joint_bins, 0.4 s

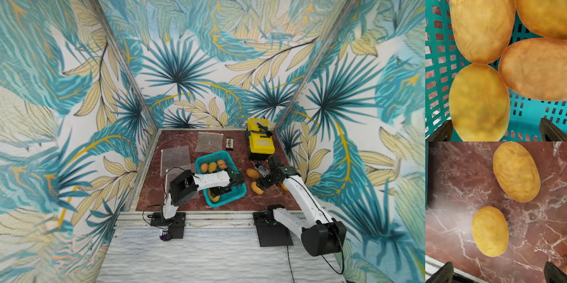R joints 5 58 47 -67 -3 -23, 184 -275 128, 19 9 -98, 49 -87 2, 86. L joints -68 114 87 -73 -8 -92, 142 10 70, 4 23 -97, 39 -90 -20, 83. Camera -107 58 905, 62 -2 -78, -1 -100 2

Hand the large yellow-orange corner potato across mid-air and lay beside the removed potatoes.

128 128 128 128 128 128 236 128 130 123 136 128 129 225
